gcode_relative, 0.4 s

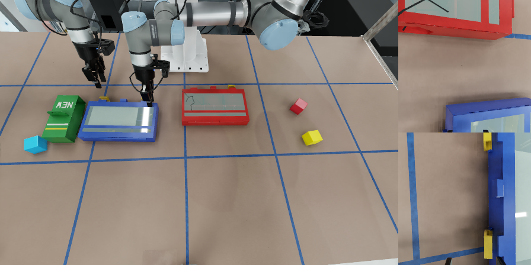R 263 -376 94, 34 -2 -94, 94 -4 34, 55. L 356 -155 75, 34 -1 -94, 94 -5 34, 40. Camera 803 7 704, -41 7 -91, 5 100 5

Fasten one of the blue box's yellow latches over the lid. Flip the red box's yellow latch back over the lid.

T1 G91 G1 X0.0 Y0.0 Z0.0 A0.0 B0.0 C0.0 S54.7
T2 G91 G1 X-2.0 Y0.2 Z16.4 A0.0 B0.0 C0.0 S39.5
